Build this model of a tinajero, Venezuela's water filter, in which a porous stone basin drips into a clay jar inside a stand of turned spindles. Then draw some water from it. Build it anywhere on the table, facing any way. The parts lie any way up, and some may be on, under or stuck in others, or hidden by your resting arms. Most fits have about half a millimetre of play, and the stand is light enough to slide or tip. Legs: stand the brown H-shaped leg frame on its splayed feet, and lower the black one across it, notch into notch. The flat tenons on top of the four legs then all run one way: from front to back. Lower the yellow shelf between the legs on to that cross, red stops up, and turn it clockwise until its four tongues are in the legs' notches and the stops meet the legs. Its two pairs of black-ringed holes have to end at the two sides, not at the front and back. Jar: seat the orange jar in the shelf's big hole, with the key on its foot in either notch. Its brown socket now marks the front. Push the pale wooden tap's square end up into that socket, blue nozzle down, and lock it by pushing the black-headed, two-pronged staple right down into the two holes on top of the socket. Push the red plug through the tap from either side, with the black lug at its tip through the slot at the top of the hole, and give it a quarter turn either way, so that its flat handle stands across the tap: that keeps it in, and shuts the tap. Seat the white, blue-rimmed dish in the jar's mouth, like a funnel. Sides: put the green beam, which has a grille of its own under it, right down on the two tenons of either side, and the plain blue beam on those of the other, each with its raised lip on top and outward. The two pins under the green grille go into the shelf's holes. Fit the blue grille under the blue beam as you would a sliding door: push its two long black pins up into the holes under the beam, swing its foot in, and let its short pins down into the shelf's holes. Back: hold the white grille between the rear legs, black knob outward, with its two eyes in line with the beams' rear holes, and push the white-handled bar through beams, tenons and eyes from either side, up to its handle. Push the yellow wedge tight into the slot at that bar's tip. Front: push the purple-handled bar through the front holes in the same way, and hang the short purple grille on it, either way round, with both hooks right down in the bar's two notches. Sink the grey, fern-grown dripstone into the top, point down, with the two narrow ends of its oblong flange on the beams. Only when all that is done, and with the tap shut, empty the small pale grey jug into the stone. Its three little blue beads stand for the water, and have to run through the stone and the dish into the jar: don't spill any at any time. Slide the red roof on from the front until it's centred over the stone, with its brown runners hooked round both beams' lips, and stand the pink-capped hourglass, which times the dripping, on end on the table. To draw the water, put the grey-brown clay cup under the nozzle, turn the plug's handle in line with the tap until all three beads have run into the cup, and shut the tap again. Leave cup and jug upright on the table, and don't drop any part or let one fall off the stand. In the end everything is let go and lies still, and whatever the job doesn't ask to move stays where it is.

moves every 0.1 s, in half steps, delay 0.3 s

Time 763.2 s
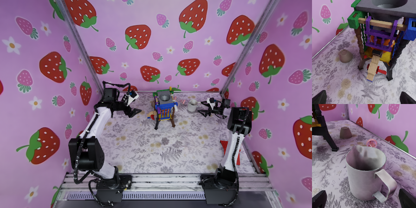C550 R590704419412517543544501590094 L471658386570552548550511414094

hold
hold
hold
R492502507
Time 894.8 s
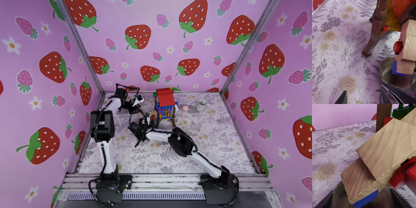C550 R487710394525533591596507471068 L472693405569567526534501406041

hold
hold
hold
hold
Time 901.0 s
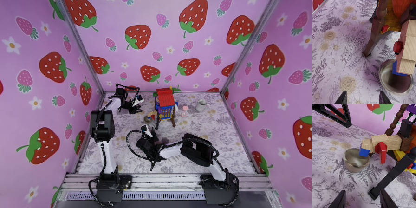C550 R491699366491522597592464517040 L472693405569567526534501406041

R506460532532490501490
R495488534520490500490
R489514532511490496492
R483524530505490494500
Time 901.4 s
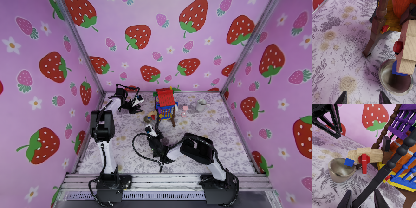C550 R498690370488504599590459513025 L472693405569567526534501406041

R480522520502490497500
R480522517502490497500
R480528517501490496500
R480530520501492496500
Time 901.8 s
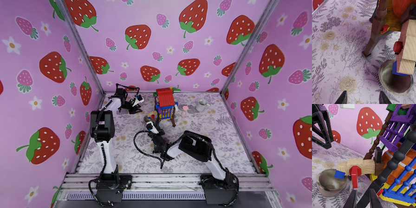C550 R498689375488500599590458511017 L472693405569567526534501406041

R482532521498492496500
R483532520499492494500
R483536520498492493500
R483538517498492493500
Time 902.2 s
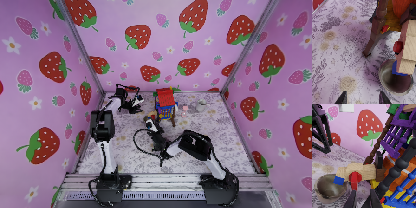C550 R498688377487499599590459511017 L472693405569567526534501406041

R484540511496490492500
R484542505496490492500
R485542504497492490500
R486540502498492493500
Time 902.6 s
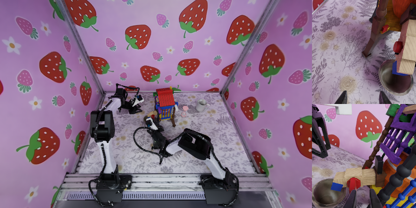C550 R497687380488498599591459511017 L472693405569567526534501406041

R486540502498492493500
R489534502498494493500
R493516502
R496500502
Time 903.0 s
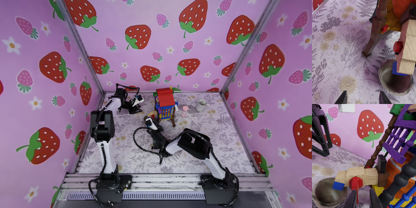C550 R496690380486500599589457513017 L472693405569567526534501406041

R499494502
hold
hold
hold
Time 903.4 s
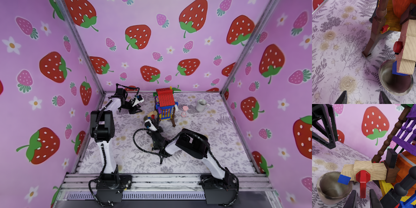C550 R495693380484501599588456515017 L472693405569567526534501406041

R501498506
R500500510
R499500514
R498502516
R497506515
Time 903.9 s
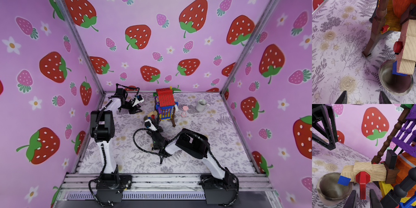C550 R495692381484500599589456515017 L472693405569567526534501406041

R495506514
R495508514498498496495
R494510515496498495495
R494512518496498495500
